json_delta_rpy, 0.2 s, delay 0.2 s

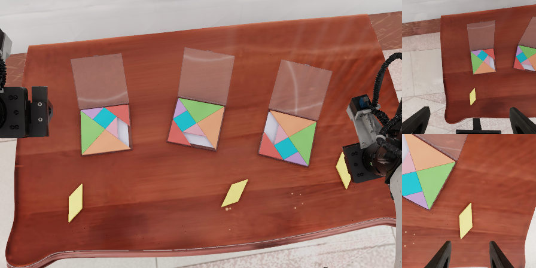R 266 -318 97, 35 -3 -94, 23 -97 11, 45. L 270 270 304, 45 0 -89, 0 -100 0, 94. Camera 6 -6 858, 38 0 -93, 0 -100 0

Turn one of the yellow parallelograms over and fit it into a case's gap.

{"right": {"position": {"x": -1.7, "y": -0.1, "z": -9.4}, "rotation": {"roll": 0.6, "pitch": 1.5, "yaw": 0.2}}}
